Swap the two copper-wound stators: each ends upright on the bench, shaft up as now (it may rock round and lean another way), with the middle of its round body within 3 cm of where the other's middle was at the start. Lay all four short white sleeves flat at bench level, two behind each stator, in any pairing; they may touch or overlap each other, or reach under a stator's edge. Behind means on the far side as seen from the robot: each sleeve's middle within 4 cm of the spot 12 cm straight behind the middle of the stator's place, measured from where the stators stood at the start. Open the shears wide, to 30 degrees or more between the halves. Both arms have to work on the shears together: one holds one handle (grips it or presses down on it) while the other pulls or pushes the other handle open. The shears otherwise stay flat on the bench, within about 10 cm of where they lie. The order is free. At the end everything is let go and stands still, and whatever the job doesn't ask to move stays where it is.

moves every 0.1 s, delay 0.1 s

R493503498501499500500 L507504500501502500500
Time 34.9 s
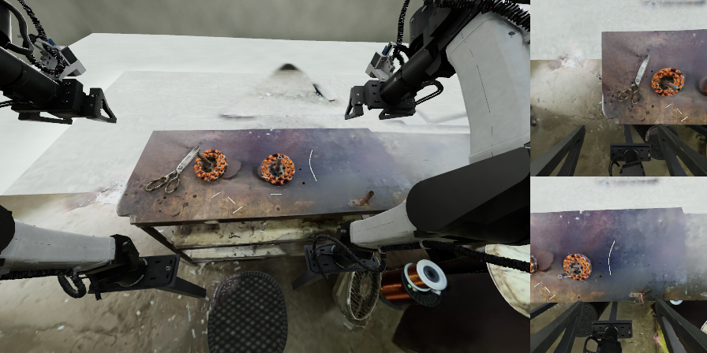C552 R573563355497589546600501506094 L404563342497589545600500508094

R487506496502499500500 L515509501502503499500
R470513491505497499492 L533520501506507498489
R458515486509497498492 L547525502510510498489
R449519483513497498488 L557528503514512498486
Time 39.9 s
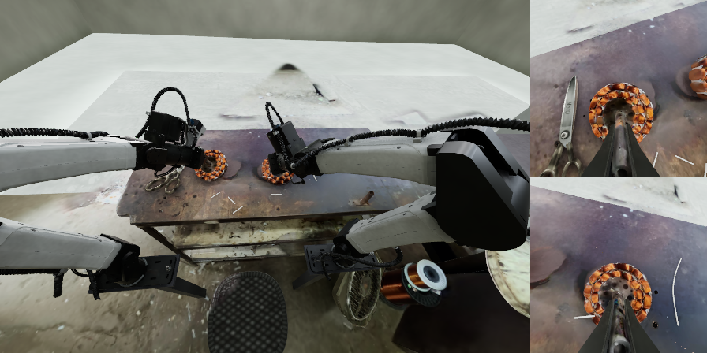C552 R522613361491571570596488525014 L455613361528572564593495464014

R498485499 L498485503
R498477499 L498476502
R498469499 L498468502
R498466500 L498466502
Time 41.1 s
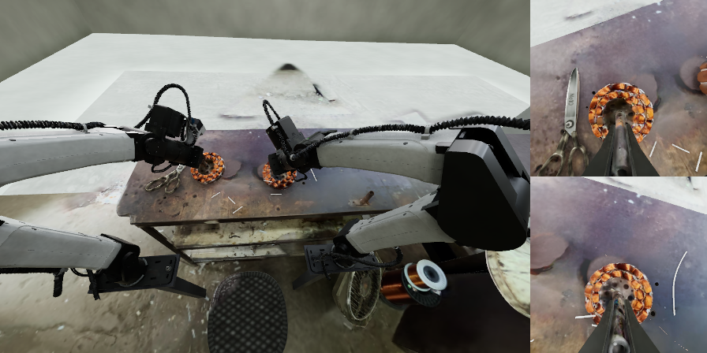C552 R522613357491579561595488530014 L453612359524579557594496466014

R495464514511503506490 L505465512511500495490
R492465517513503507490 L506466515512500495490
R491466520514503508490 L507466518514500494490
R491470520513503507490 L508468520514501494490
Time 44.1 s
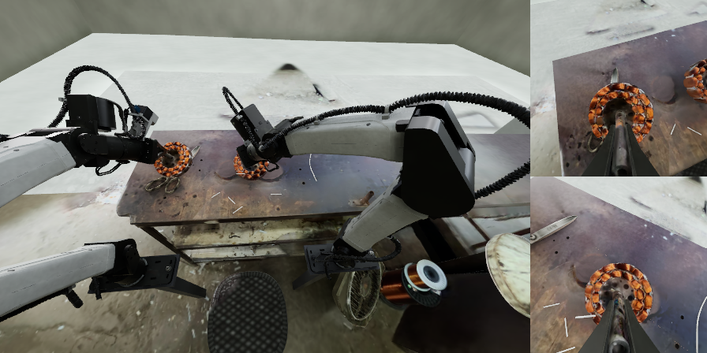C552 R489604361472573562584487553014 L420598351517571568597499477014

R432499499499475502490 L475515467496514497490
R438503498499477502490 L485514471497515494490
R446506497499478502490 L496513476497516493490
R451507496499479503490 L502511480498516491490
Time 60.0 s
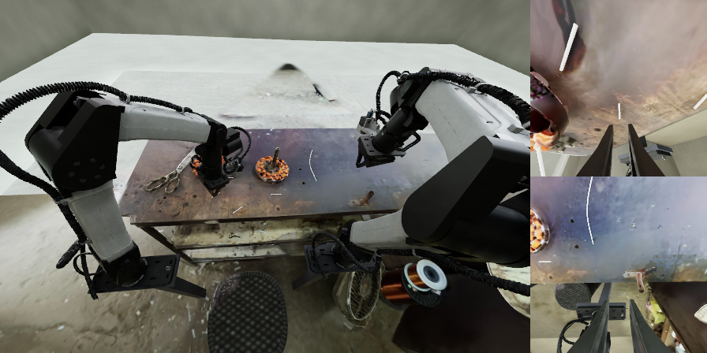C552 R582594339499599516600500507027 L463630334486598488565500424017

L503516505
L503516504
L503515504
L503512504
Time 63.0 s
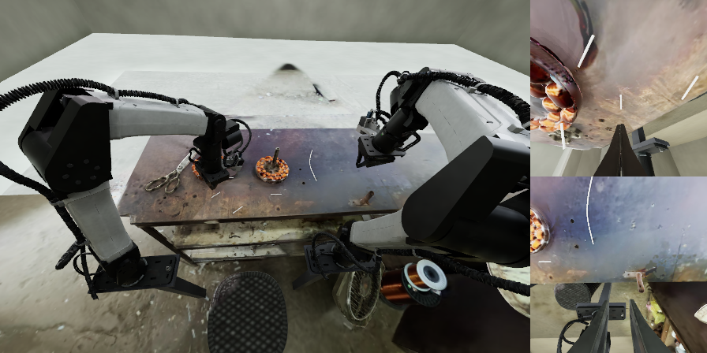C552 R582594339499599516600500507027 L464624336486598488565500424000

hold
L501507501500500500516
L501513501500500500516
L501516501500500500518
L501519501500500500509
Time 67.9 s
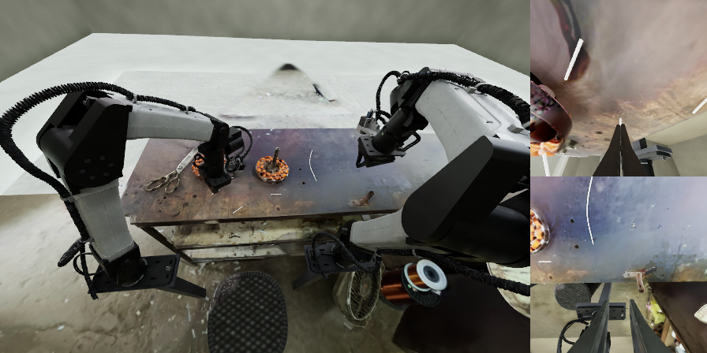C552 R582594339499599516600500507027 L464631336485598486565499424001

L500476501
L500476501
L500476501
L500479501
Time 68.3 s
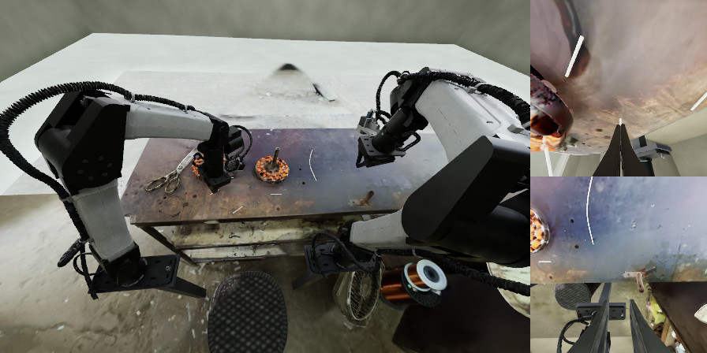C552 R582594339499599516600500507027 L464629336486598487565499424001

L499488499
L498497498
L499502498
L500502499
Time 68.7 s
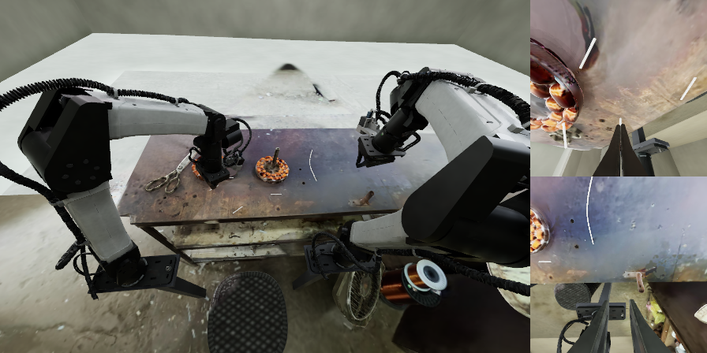C552 R582594339499599516600500507027 L464624336487599489565500424001

L500503500
L500503501
L500503501
L501503501
L501503501
L501502501
L500502501
L500502501
R492502499501497501500 L506499508501497499500
R484504498502494502500 L512496516502495499500
R467513496505487503500 L524488535505491496500
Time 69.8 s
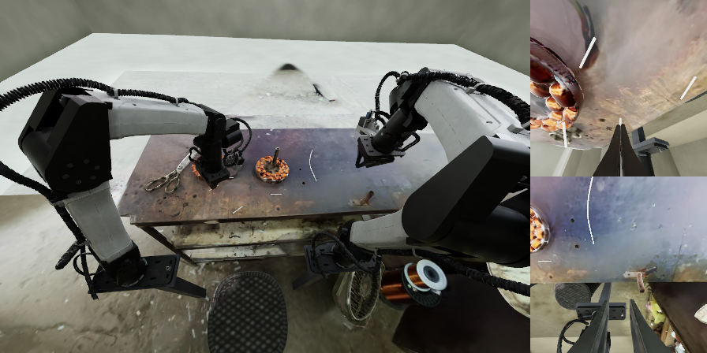C552 R581594339499599514600500509027 L465623337487599490565500424001

R453516496510482504500 L532482546507486495500
R439521496514477506500 L533480558508481493500
R433522500516475508500 L529480563509478493500
R430523503516475510500 L508490568507475493500
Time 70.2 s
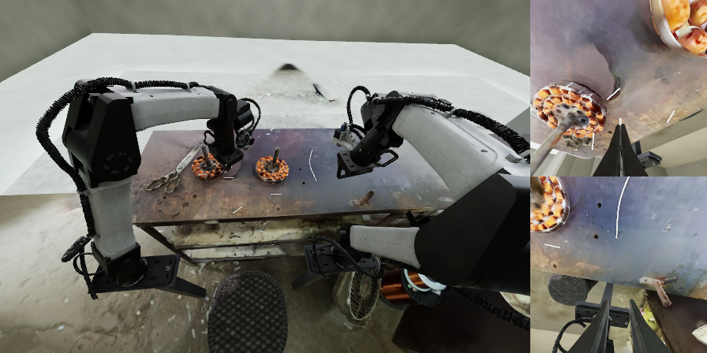C552 R563604334492598517593501536027 L478616358497600503575504434001

R428522505517476511500 L490499569505473494500
R427521507517479512500 L466512564502474495500
R426520508516481512500 L453520559501477496500
R430518511515484513500 L451525548500481496500
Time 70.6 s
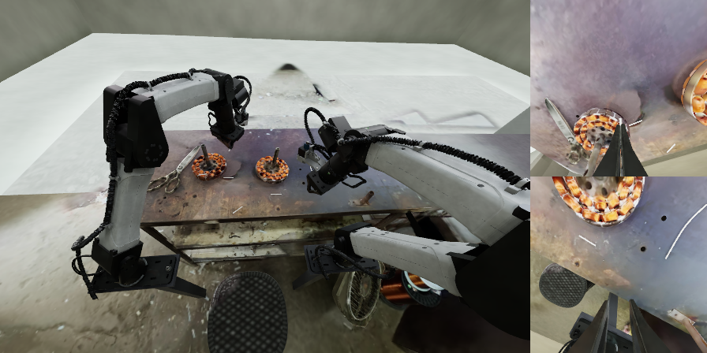C552 R544614330482596521580502560027 L473616379500600510588504453001

R434517513515485513500 L457525544501485496500
R447516517514487512500 L472526535503488495500
R456513520514487511500 L484526530504489494500
R470509525512492510500 L496525521504493494500
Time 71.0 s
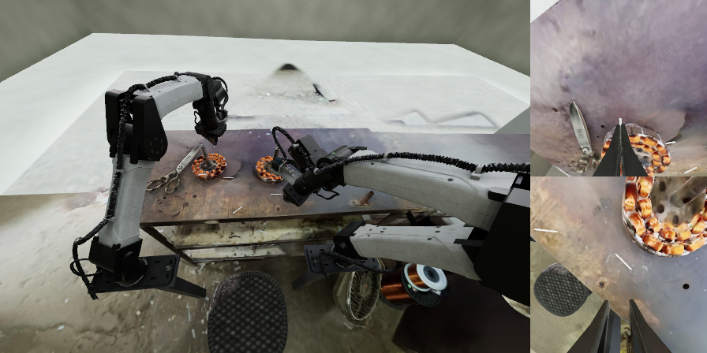C552 R526625330470592524565502576027 L455623391498600509596504471001

R478508525510494509500 L503528514503495495500
R484505522508496507500 L507528508502498495500
R487503518506497507500 L508527506501498495500
R490498515505498506500 L508519507502499495500
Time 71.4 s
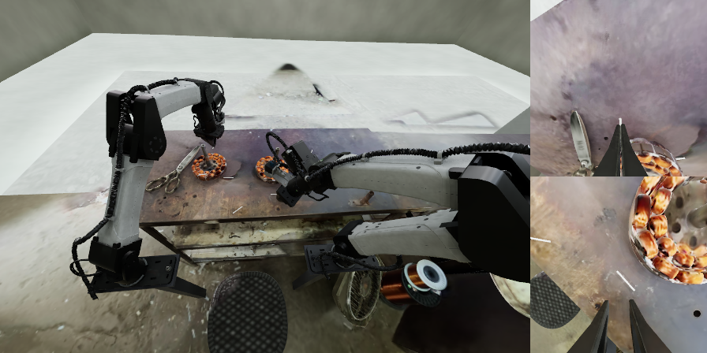C552 R522630333467591526562500579027 L454628393499599510596504473001

R492495512505498506500 L509513507502499495500
R493494509504498505500 L508512506501499496514
R494495507503498505500 L508511505501499496513
R495495506502499504500 L507511504500499496508
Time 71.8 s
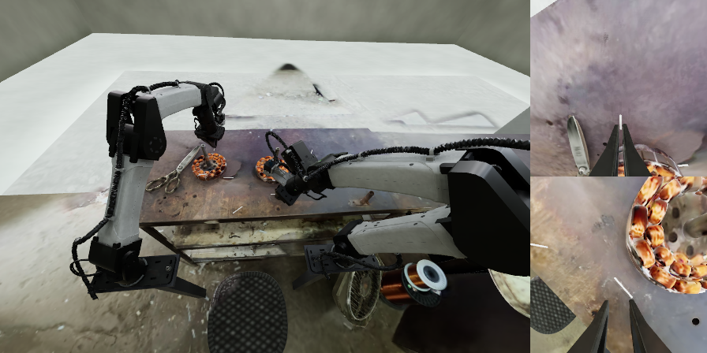C552 R522630335465590528561499579027 L455629394499599512596504473013

R495495506502499504500 L507511504500499496500
R495496505502499504500 L506510503500499496500
R496497504502499503500 L505507502
R497498502 L503503501
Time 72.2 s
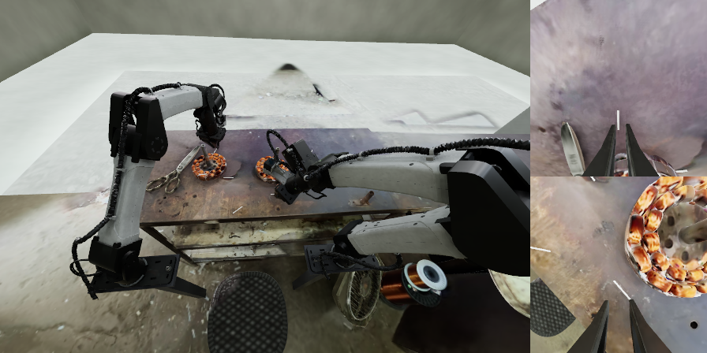C552 R521629336462588529561500579027 L456632394502599512597501474013

hold
hold
hold
hold
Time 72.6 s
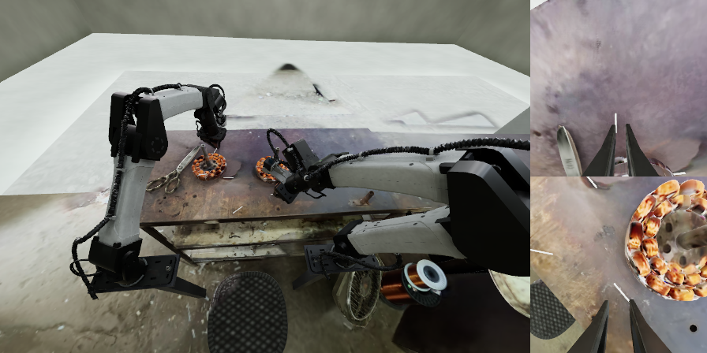C552 R520629336461587529560500580027 L457632395503599512597500474013

hold
R500506502 L499496499
R499512504 L499491499
R498514504 L499481499
R498513504 L500471500
R498508505 L500463500
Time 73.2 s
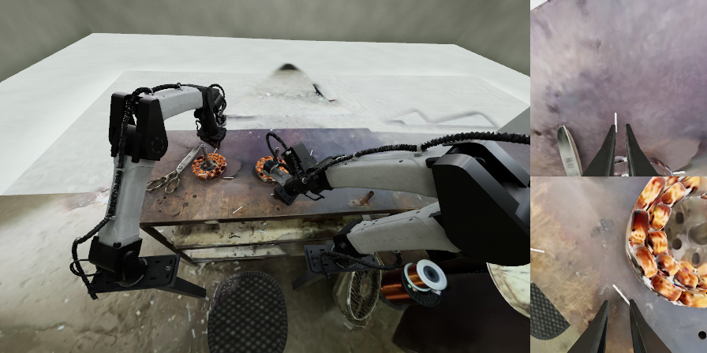C552 R520633337462588528560500580027 L457629396503599513597500474013

R498507504 L499462497
R499508503 L497471493497500501500
R499509502 L497480491496500502500
R501509500 L497490490495500502500
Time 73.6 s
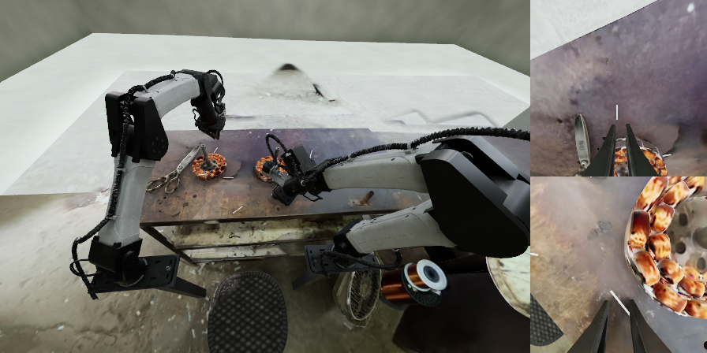C552 R519634338460586531560499580027 L458619398504599517597500474013

R503509498498500498500 L497495490495500502500
R505508496497501497495 L496495492497500502500
R506508495497501497495 L497494494
R506508495497501496493 L497493496
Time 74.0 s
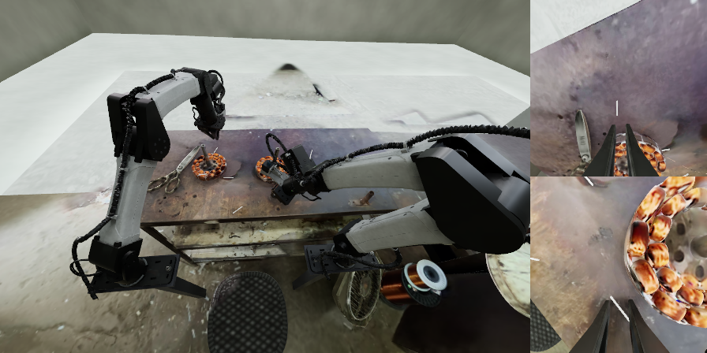C552 R518634339459585531560500580023 L457620396503599514597500474013

R507508496497501496493 L497493496
R507508496497501496493 L498493497
R507508496497501496493 L498492498
R507507495497501496494 L498493500
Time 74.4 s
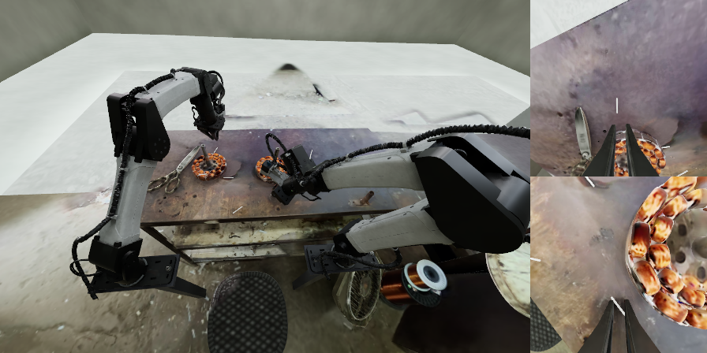C552 R518634339458585531560500580013 L457620395503599512597500474013

R507507495497501496495 L498495501
R507501496497501496495 L499495501
R508494496498501496495 L500495502
R508486496497501496500 L499496501
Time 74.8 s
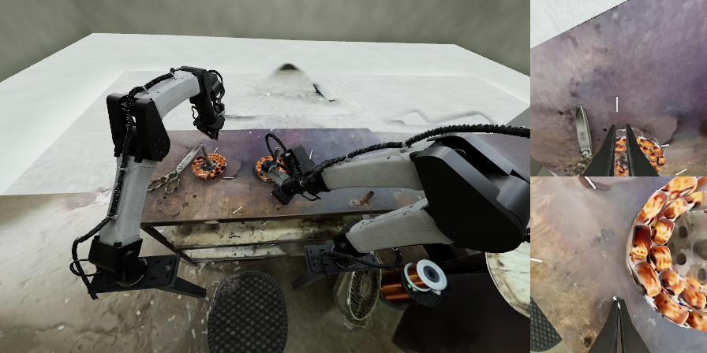C552 R517633339457585531559500580000 L457619395503599512597500474013

R508478496497501496500 L499496501
R506473498499501497500 L499497501
R501468502 L500497501
R496468507504500502506 L500497501
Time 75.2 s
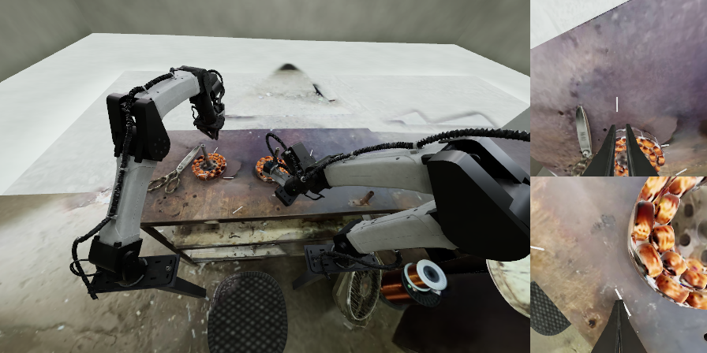C552 R521632335464590525560502580000 L457619395503599512597500474013

R494469510505500503500 L500497501
R493474510506500503500 L499497501
R493476511506500504500 L499497501
R492476512507500504500 L500497501
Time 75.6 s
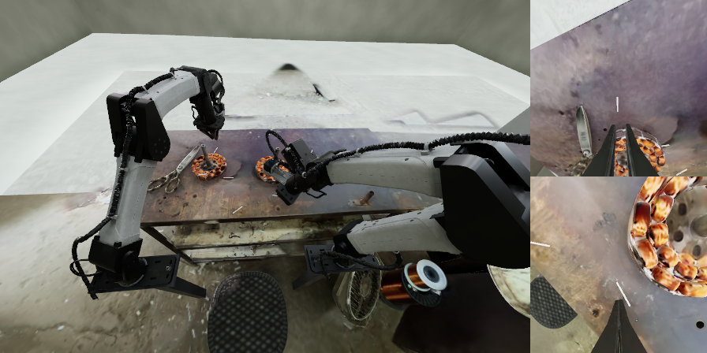C552 R522630334465591523560503580000 L457619395503599512597501474013

R491475513508500505500 L500498501
R490475514508500505500 L500498501
R490475514508500506500 L500498501
R491479512507500505500 L501498501
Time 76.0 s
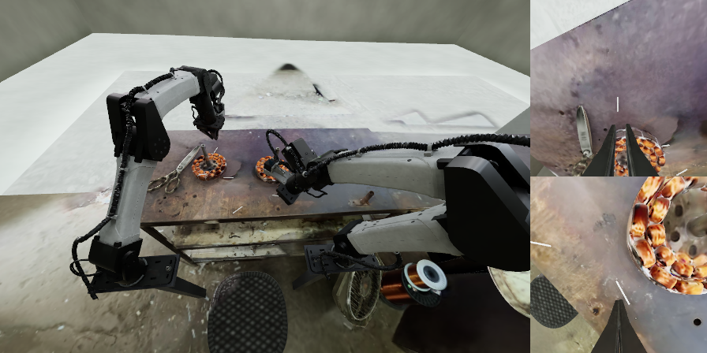C552 R521627336464589526561502580000 L457619395502599512597501474013

R494488507504500503500 L501498500
R497495503 L500498501
R498498502 L500498501
R499499501
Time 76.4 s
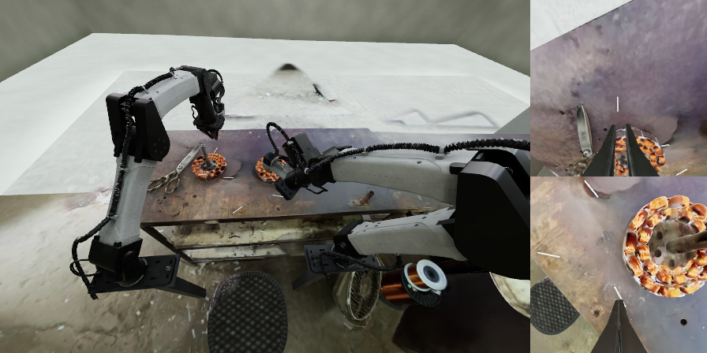C552 R520624337462588529561501580000 L457619395503599512597501474013

R498499501
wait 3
R505495507499502499500 L508498493499502500500
R510490513498503499500 L515497486499504500500
R523481525495507496500 L531497470498508501500
R535478531491509494500 L548501456497513501500
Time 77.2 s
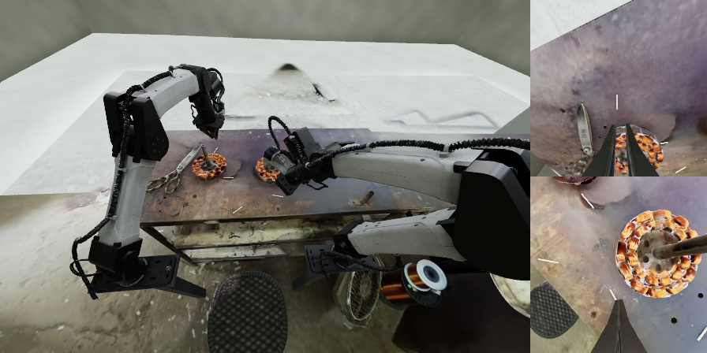C552 R521620342462587532563499577000 L458617393502599512596501473013

R541477537487510491500 L558504444496517502505
R541478536484510491500 L559506438497518501505
R526486540480512490500 L547508433497517502505
R512493544478514490500 L537508429497516502500
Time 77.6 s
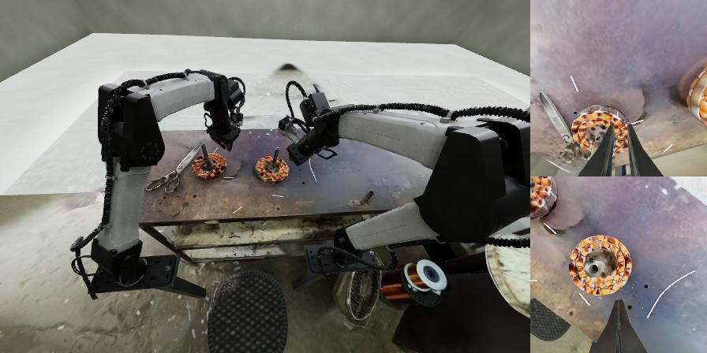C552 R533605364474590534577498564000 L476616370502600506588501452019

R489509545477515489500 L526508427497516501500
R475520541478518489500 L519509425497516501500
R465533533479518489500 L513512425498514501500
R459539528480518490500 L511514426498512501500
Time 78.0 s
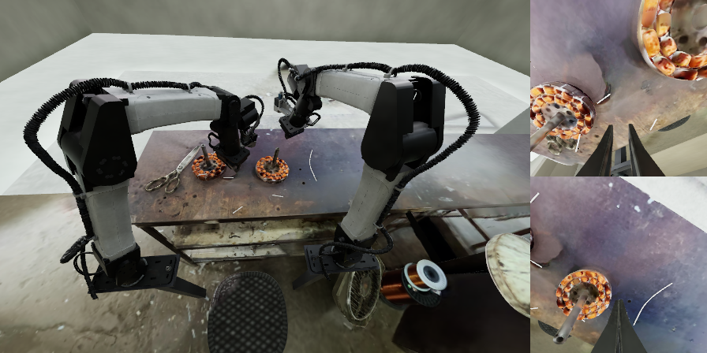C552 R524605387484595526584500554000 L483616344501600503577501436020

R471550516482516491500 L510518434497511501505
R484558506484514491500 L509522443497510501505
R499559491486510492500 L506529462497507501500
R503554489490507494500 L504534476497505501500
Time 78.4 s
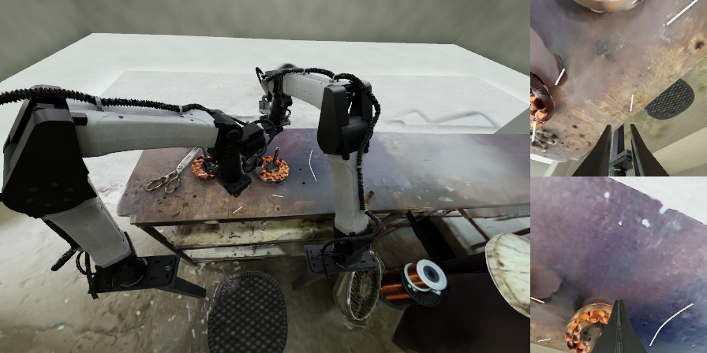C552 R515618395492598517590500543000 L485620324499600501567502426025

R503544489493504496500 L503531489
R502541490494502496500 L503527495
R501537492495501497500 L503521496
R501537492495501497500 L502518495
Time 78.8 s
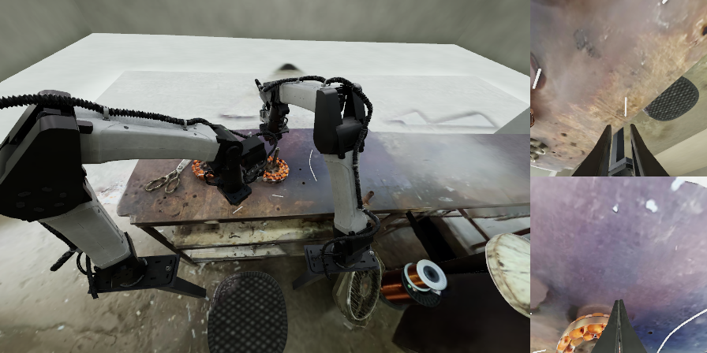C552 R516623394493599516591500541000 L485625323500600502566501425025

R501534490494501497500 L500517494497500502500
R502531489494501497500 L499517492496500503500
R502527489494501497514 L498517492496500503500
R502526488493500496514 L497516491496500504500
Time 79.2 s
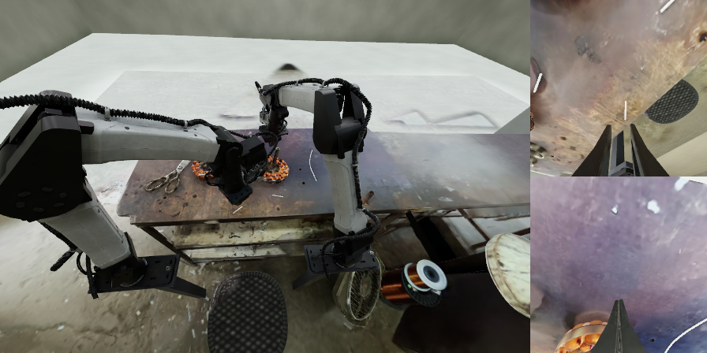C552 R515626395493598517591500541005 L486625324502600504566501425025

R502525488493500496509 L497515492496500503500
R502525488493500496500 L498512494496500503500
R502522489494500497500 L499507497
R502514491496500498500 L501502498
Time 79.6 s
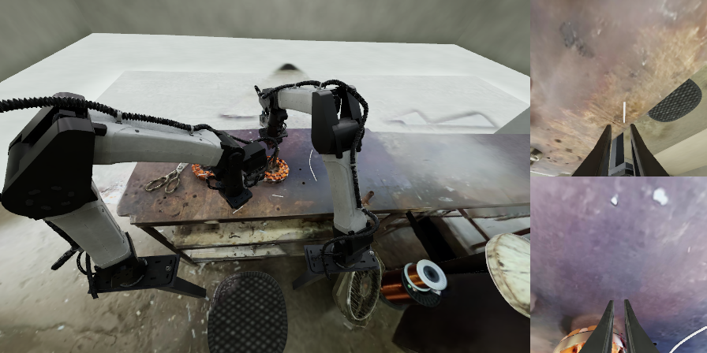C552 R516630393495599513591500541014 L485629322498600501566502425025

R501506495
L502498499
L502498499
L501498499
